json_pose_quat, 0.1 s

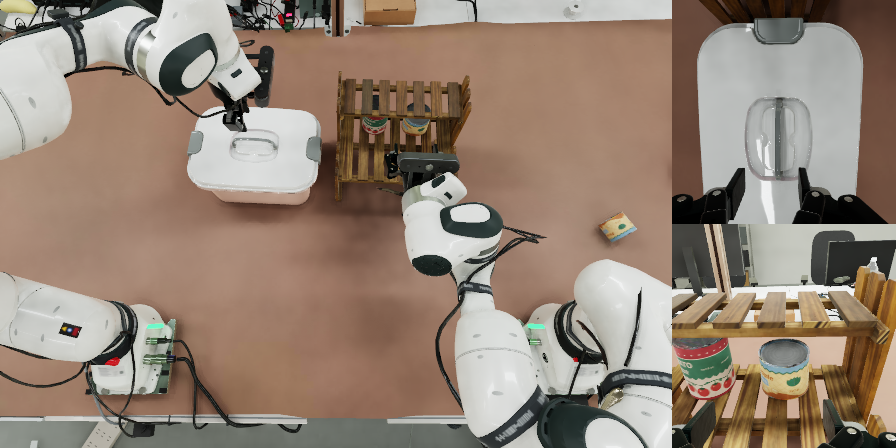R 419 -175 211, 93 -4 -37, -4 -100 0, 90. L 456 228 275, 1 0 -100, -100 6 -1, 49. Camera -78 6 1063, 33 1 -94, 0 -100 -1
{"right": {"position": [0.419, -0.175, 0.211], "rotation": [0.011, 0.828, -0.015, 0.561], "gripper": 0.090}, "left": {"position": [0.456, 0.228, 0.275], "rotation": [0.003, -0.686, 0.728, -0.003], "gripper": 0.049}}

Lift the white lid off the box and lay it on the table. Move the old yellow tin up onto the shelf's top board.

{"right": {"position": [0.456, -0.184, 0.184], "rotation": [0.000, 0.828, 0.002, 0.560]}, "left": {"position": [0.457, 0.227, 0.229], "rotation": [0.000, -0.683, 0.730, 0.001], "gripper": 0.048}}
